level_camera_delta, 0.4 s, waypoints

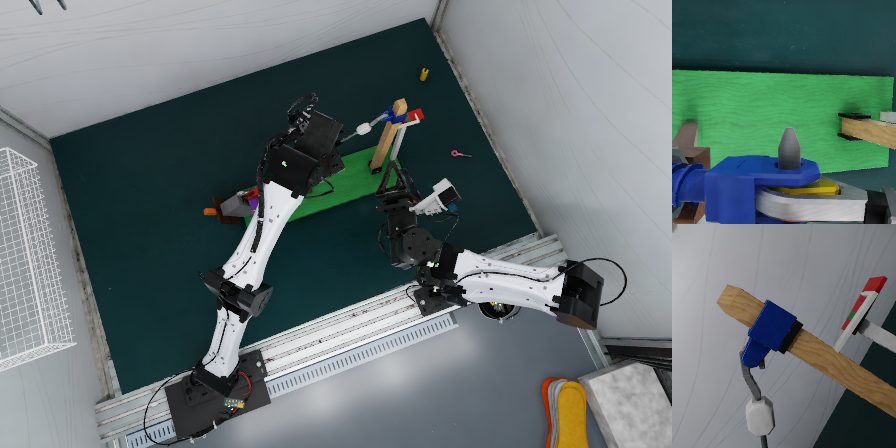R 126 813 319, -5 -4 100, 48 87 6, 58. L -28 882 364, 16 90 41, 89 -31 33, 14. Camera 1093, 0 97 25, 100 0 0

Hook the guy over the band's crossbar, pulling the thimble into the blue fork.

R500500500500500500501 L506502491498504502536
